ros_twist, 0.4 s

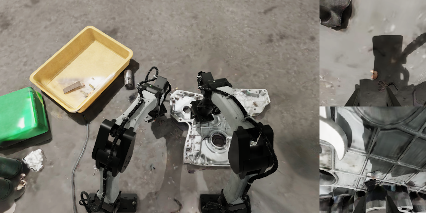R 335 -114 72, -18 25 -95, -94 -34 9, 26. L 361 65 40, -1 -1 -100, 43 -90 0, 32. Camera 63 36 885, 38 0 -92, 1 -100 0

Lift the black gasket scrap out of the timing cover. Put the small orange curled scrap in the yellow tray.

right_twist: {linear: {x: 0.005, y: 0.000, z: -0.023}, angular: {x: -0.07, y: -0.01, z: 0.05}}
right_gripper: {position: 0.026}
left_twist: {linear: {x: 0.005, y: -0.002, z: -0.025}, angular: {x: 0.00, y: 0.00, z: 0.00}}
left_gripper: {position: 0.032}
